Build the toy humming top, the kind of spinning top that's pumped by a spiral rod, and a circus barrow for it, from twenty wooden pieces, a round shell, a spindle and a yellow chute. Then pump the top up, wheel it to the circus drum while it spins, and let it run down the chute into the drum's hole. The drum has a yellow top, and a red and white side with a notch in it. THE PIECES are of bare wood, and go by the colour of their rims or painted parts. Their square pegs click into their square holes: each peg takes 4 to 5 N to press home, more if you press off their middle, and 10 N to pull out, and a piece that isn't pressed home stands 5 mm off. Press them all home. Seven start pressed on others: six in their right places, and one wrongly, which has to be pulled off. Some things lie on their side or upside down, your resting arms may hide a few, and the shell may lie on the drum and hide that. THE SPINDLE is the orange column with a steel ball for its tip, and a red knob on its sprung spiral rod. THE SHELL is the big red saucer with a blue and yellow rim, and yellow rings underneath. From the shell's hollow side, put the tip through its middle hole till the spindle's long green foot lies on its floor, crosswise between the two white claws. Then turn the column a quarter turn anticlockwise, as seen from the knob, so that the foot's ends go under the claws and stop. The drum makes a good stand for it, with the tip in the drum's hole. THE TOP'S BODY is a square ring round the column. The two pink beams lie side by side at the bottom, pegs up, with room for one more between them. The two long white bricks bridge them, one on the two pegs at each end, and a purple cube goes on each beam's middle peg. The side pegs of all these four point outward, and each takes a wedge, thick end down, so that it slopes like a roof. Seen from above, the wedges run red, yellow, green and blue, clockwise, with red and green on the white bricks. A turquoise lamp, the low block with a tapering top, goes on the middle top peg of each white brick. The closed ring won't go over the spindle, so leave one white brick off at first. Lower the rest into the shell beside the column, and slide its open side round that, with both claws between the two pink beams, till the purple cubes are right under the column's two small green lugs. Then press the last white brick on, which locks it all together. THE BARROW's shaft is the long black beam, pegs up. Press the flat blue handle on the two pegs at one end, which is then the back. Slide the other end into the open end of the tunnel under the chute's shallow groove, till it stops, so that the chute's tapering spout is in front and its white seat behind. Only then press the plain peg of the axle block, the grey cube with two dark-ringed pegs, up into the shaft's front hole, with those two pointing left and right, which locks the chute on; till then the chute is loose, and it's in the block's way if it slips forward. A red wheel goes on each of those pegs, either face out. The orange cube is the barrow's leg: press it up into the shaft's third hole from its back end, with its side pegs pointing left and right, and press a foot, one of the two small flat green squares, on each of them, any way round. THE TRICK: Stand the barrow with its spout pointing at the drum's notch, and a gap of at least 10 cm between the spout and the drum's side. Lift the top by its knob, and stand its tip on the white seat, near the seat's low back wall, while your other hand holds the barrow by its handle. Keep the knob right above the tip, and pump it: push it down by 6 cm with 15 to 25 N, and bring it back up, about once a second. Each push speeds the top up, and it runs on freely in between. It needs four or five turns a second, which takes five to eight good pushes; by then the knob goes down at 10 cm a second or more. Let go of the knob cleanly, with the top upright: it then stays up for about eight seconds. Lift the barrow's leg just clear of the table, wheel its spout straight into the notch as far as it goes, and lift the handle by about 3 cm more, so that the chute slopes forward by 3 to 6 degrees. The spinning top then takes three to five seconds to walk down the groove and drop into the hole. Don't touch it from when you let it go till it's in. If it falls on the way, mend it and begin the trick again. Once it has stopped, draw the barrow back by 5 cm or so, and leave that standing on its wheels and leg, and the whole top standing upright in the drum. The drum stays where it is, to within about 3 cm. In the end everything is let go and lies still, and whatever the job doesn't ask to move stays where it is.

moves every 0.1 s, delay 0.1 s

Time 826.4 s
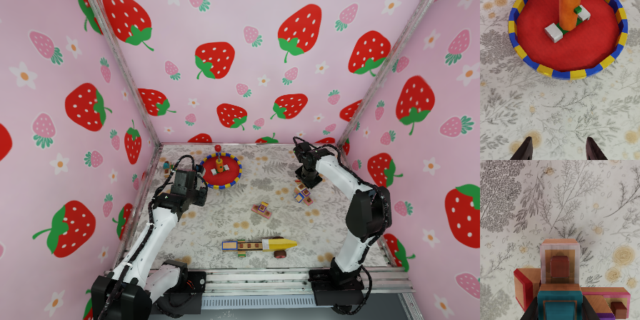C551 R578695374522595520558504418031 L461682354517577562597500474044

R463488497500493500490
R469491497500494500490
R469491496500494500490
R469491494500495500490
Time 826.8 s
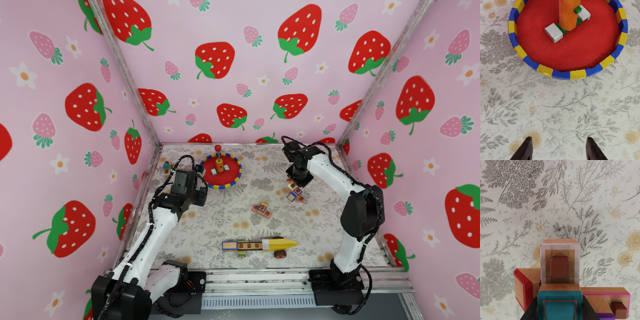C551 R567692374520595523564505423031 L461682354517577562597500474044

R463489493500494500490
R470491494500495501490
R470492491500495500490
R470494488500495500490
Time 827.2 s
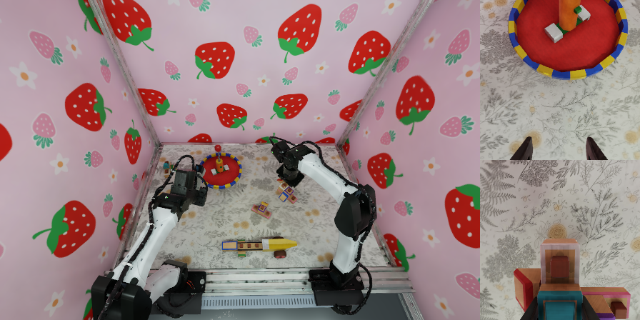C551 R556689372518595525569506428031 L461682354517577562597500474044

R463493487500493500490
R470494490500494500490
R470496488500495500490
R470497486500495500490
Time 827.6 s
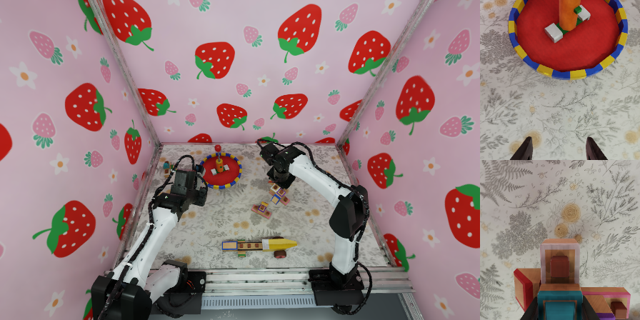C551 R545688369516595527575506434031 L461682354517577562597500474044

R465497484500494500490
R471498487500495500490
R471501485499495500490
R472504483499495499490
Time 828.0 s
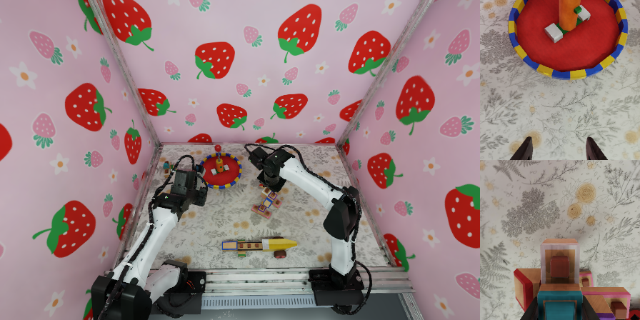C551 R534687364513595528579507440031 L461682354517577562597500474044

R467506480499494499490
R474504483500495500490
R475509483499495500490
R477514484499495499490
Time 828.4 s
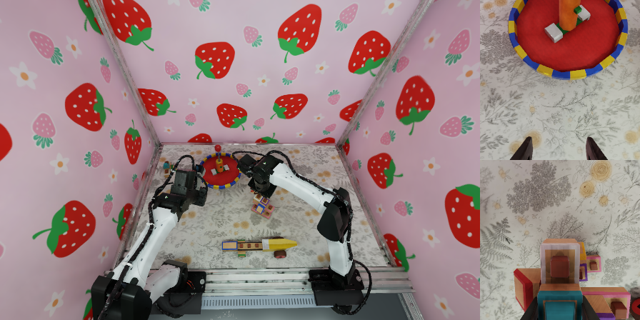C551 R524689358512595528584505446031 L461682354517577562597500474044

R472522482499495498490
R477519486499496499490
R483522488499497499490
R491522492499499499490
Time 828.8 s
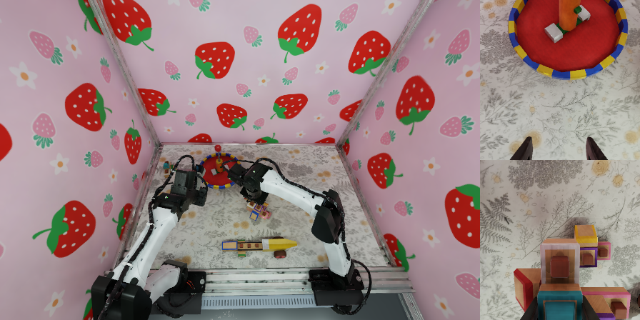C551 R517695353512595527587503451031 L461682354517577562597500474044

R495525493
R496526493498499498490
R495524492
R496516494
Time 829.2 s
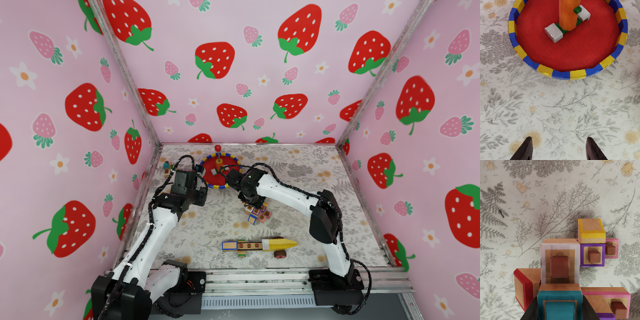C551 R516701352514596526587501451031 L461682354517577562597500474044

R498514495499499499490
R500513496
R502515495
R502517495498500497490
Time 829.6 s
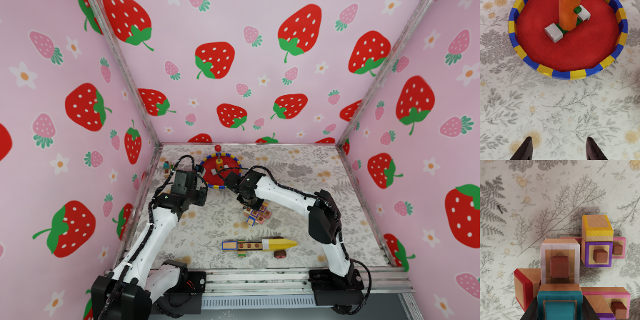C551 R515704352513596526587501451031 L461682354517577562597500474044

R502516495498499497490
R501515495
R502511495
R502508495
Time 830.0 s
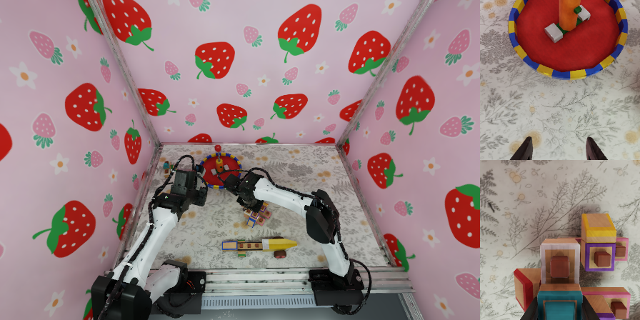C551 R515707351515596526587500451031 L461682354517577562597500474044

R502506496
R502505495
R503505495
R503505495
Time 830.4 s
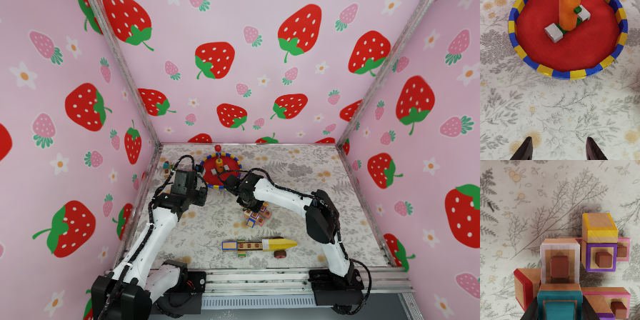C551 R515707351514596526587500451031 L461682354517577562597500474044

R503504496
R501502498
hold
hold
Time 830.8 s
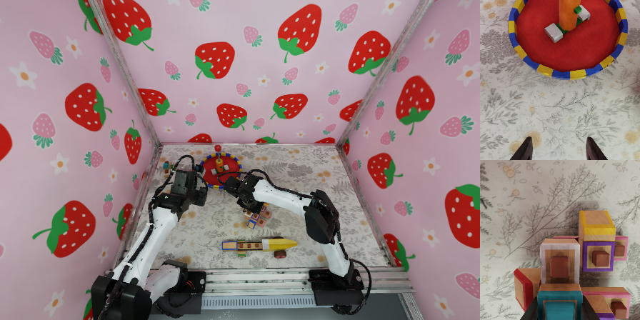C551 R516708350516596525588498452031 L461682354517577562597500474044

hold
R502501498
R503502497
R504503496
R503500497
R501496499
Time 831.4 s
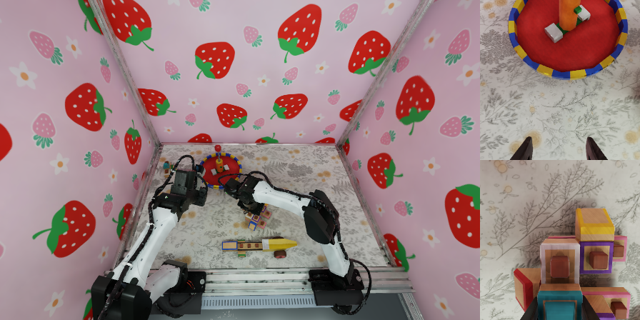C551 R517712349517596524588496452031 L461682354517577562597500474044

R499492500502501503490
R498493501502501503490
R498496501502501503490
R498497501502501503490
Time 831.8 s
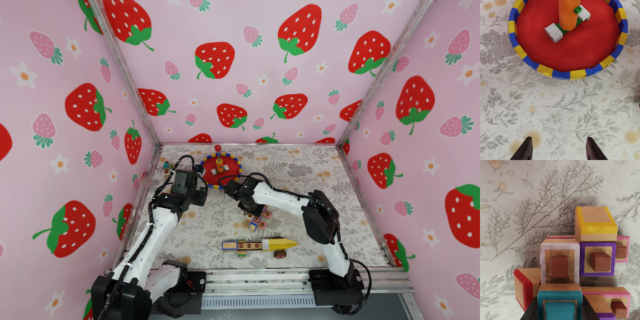C551 R517713349517596524588496452031 L461682354517577562597500474044

R498498501502501503490
R499499501502501502490
hold
R500497501
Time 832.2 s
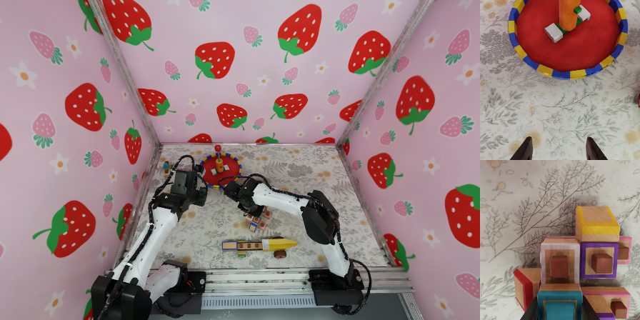C551 R517714349518595525588496452031 L461682354517577562597500474044

R500496501500501503490
R500496501500501503490
R500496501
R499496500
R499496500
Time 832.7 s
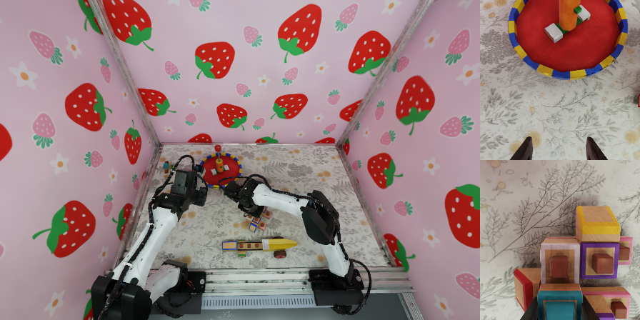C551 R517714349517595526588497452031 L461682354517577562597500474044

R498496500
R498498500
R498498499
R498498500
R498499500
hold
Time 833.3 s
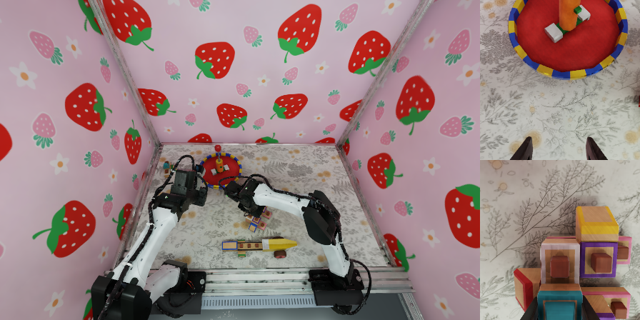C551 R517713349516595526588498452031 L461682354517577562597500474044

hold
hold
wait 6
R502513493497500500490
R504526487493499499490
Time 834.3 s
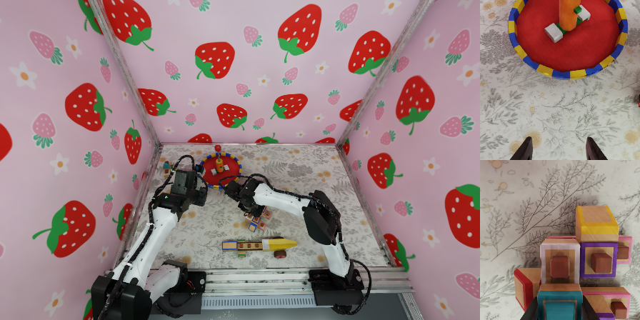C551 R517713348516596525588498452031 L461682354517577562597500474044

R505528487493499499490
R507534482489500497490
R510542475484500495490
R510541475484499494490
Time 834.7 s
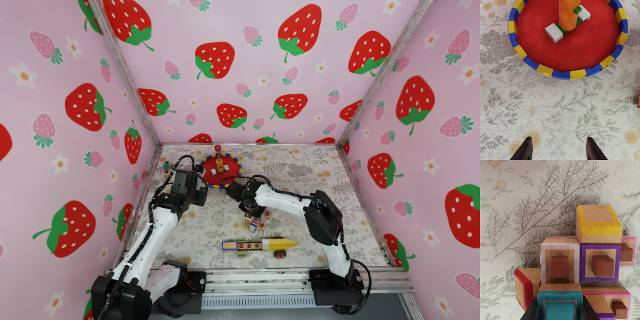C551 R517714348513596525587501451031 L461682354517577562597500474044

R510541475484499494490
R509541475484499494490
R510541475484499494490
R508531482489499495490
R506521489493499496490
R504510496497500497490
R502498502501500498490
R502499502
R502499501
R502499501
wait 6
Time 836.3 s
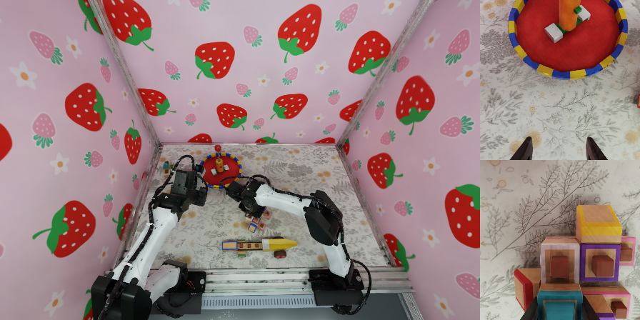C551 R517714348513596525587501452031 L461682354517577562597500474044

R502500502
R502501501
R502502501
R502501501
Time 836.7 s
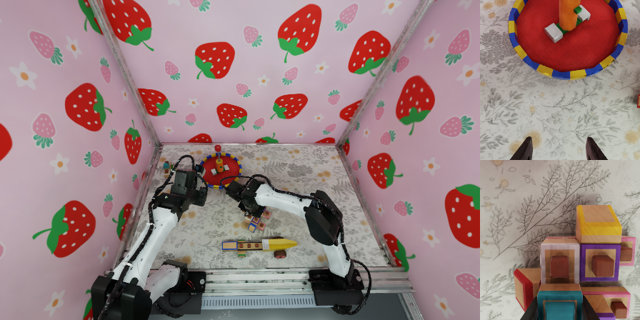C551 R516714348513596525587501452031 L461682354517577562597500474044

R502502501
R502502501501500498514
R502502502501500498514
R502502501501500499513
R501503500
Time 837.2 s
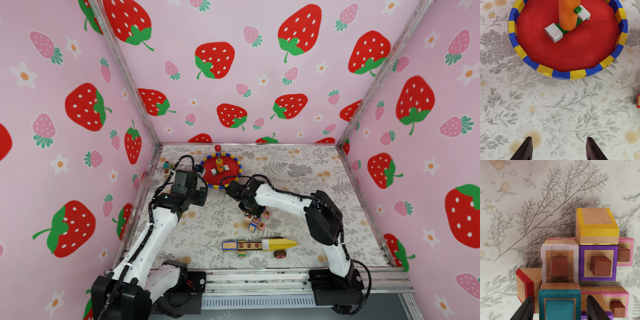C551 R517713349514595527587501452043 L461682354517577562597500474044

R499493495
R498481491
R501467494499498500500
R505457497499497502500
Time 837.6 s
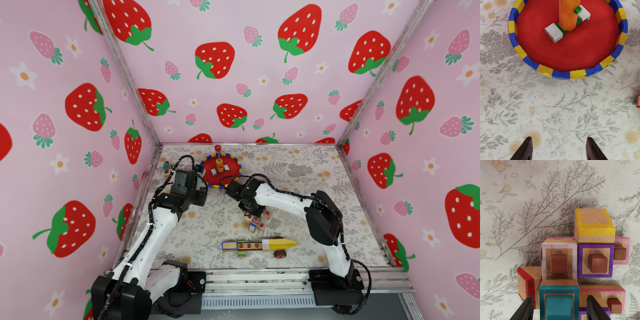C551 R516710348514595527588500452043 L461682354517577562597500474044

R509464499499497501500
R518464502499494503500 L508501501498501500500
R526464509499491505500 L517502503496502500500
R533462513499489506500 L523503504494503500500
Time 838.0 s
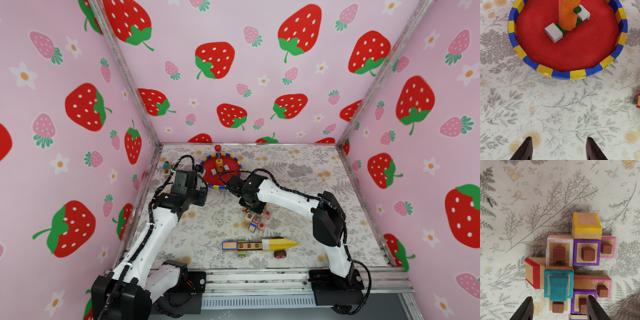C551 R519701350513595527590501456043 L463682354518578560596499472044

R524472507499491505500 L516500504495502500500
R523477504499488505500 L520501503494501501500
R524482502499485505500 L527503502492502501500
R531479504500483506500 L538506502489504502500
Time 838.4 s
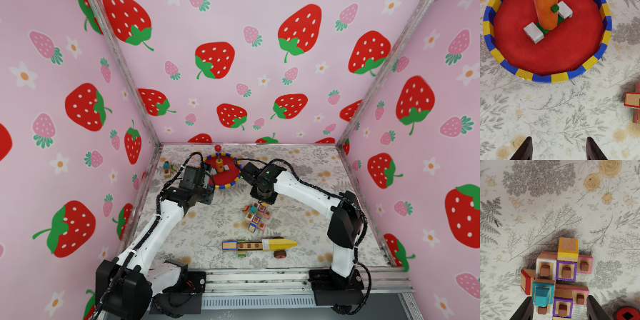C551 R529694354509596528593502463043 L471683355521581555594497467044

R521479506502487507500 L524505501491501502500
R520478506504486508500 L523507498491500503506
R520481505505483508500 L526508495491501504506
R527482504505482507500 L534511495490502504500
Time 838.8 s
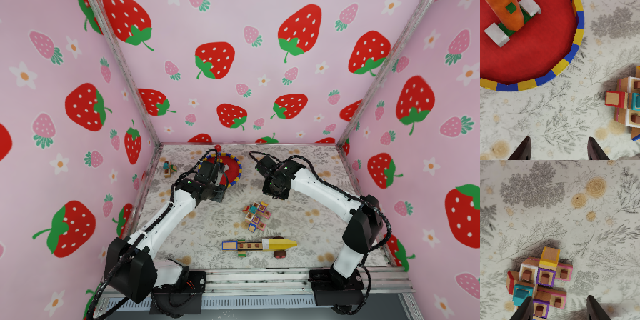C551 R539688356503595530596505474043 L482685356523586546593495462049

R531478507508482507500 L537514493489503505500
R528477506510480507500 L535516491489502506500
R525480504511479506500 L534515491490502507500
R523483503512479505500 L533517488491501507500
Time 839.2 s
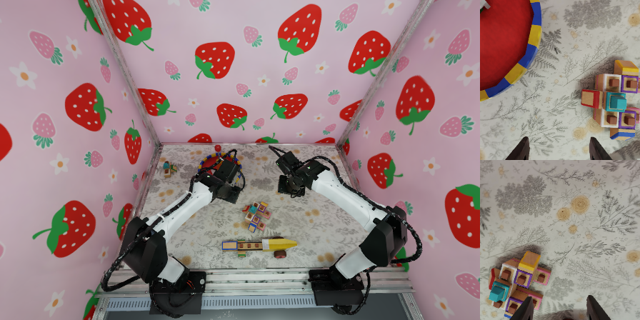C551 R552683357498594535598508485043 L495689354523590537590495457050

R521485502513479504500 L531519487491501508500
R520486502514480503500 L529520486492501508500
R520487501516480502500 L528523486492501509500
R519488502517480501500 L524523486493500509500
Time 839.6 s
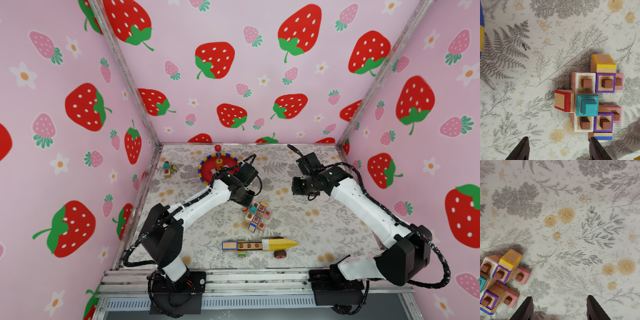C551 R563681357493590542600508500043 L508694351521593529588495452050

R515489502516481501500 L519522487494500508500
R504489505513485502500 L508514491496499507500
R502492505513486501500 L502512494498498506500
R502495504513487501500 L500510497498498505500
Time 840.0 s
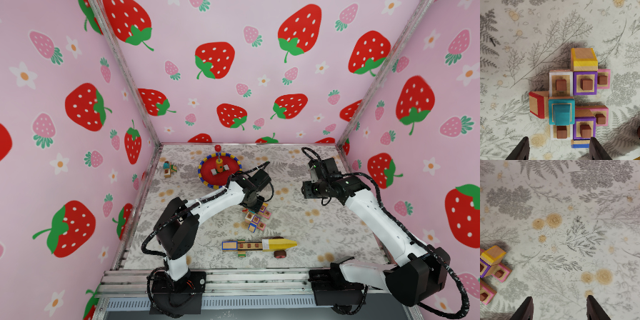C551 R571680355490586550599504514043 L515700347517596523586497450050

R506496502513488501500 L500512497498498505500
R504493504513489501500 L501512498498499505500
R498491506512491502500 L500509499499499504500
R495494507510492503500 L500505500500499503500
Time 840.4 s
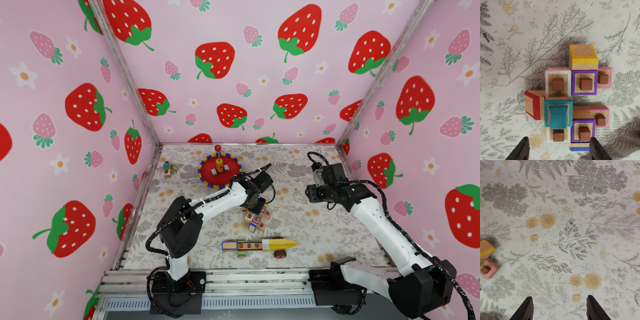C551 R576681354489583555598499521043 L516703346515596522586498450050

R495497506509493504500 L499503501500499503500
R496499506509494504500 L499503501500499503500
R496499505509494504500 L499503500500499503500
R494497506509494504500 L498503500500499503500
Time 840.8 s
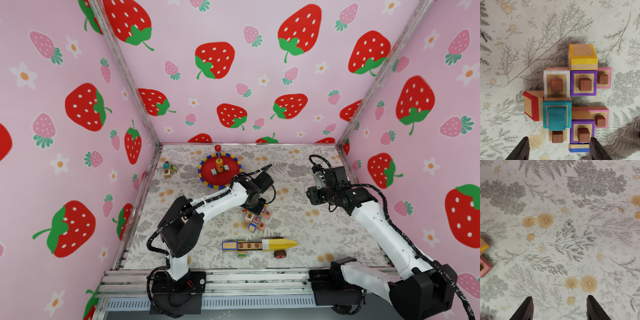C551 R577684353489582556597497524043 L517703346515596522587498450050

R493494507508495504500 L498503500500499503500
R492492507508496505500 L497502500
R492491507507496505500 L497501499
R492491506507496505500 L497501498
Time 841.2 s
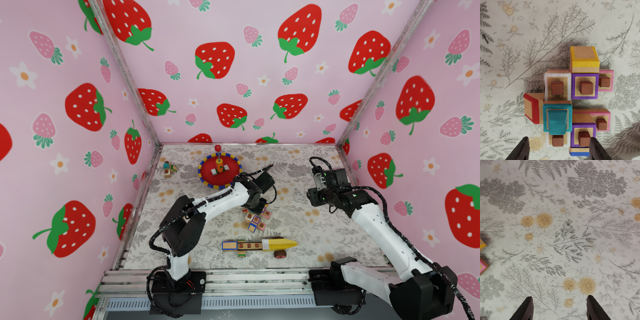C551 R578684353489581557597496525043 L517704347513596523587499451050

R492492506506497505500 L498501498
R492491506506497505500 L498500498
R493492505506497504500
R495495504504498503500
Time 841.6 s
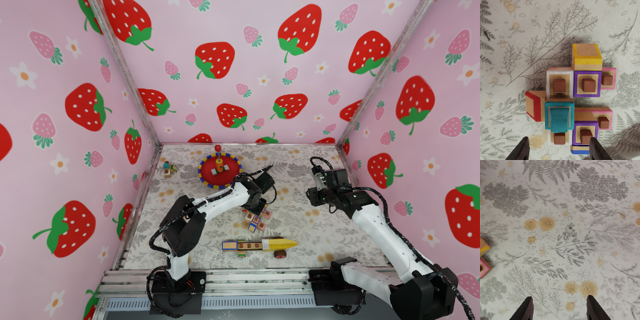C551 R576683354485579560596498527043 L516704346512597522587500451050

R497497503502499502500
R499499502
hold
hold
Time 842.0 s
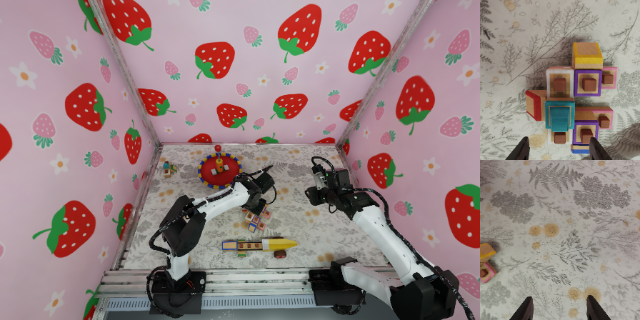C551 R575682355483577561596499528043 L516704346512597522587500451050

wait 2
L501508501
L502515502
L502517502
L502521503
L501522503
